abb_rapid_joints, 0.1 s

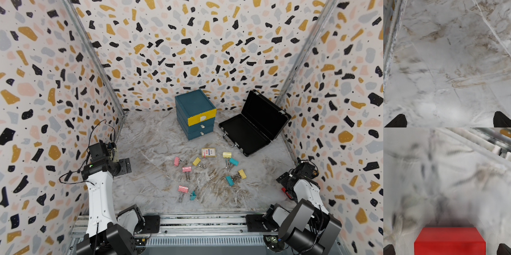R joints -39 61 24 -33 9 24, 144 -453 42, 17 -34 -93, -89 -45 0, 89. L joints 26 56 48 -56 5 10, 214 397 165, 44 12 -89, 26 -97 0, 76. Camera -123 51 877, 64 0 -77, -1 -100 -1
T_ROB_R: MoveAbsJ [-38.7,60.8,23.7,-32.6,8.9,23.5], vmax, fine, tool0;
T_ROB_R: g_MoveTo 89.2;
T_ROB_L: MoveAbsJ [26.5,56.3,48.5,-55.8,5.0,10.5], vmax, fine, tool0;
T_ROB_L: g_MoveTo 76.0;

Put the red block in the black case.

T_ROB_R: MoveAbsJ [-39.7,63.8,21.1,-27.7,8.5,22.4], vmax, fine, tool0;
T_ROB_L: MoveAbsJ [26.5,56.4,48.5,-55.8,5.0,10.4], vmax, fine, tool0;
T_ROB_L: g_MoveTo 75.9;
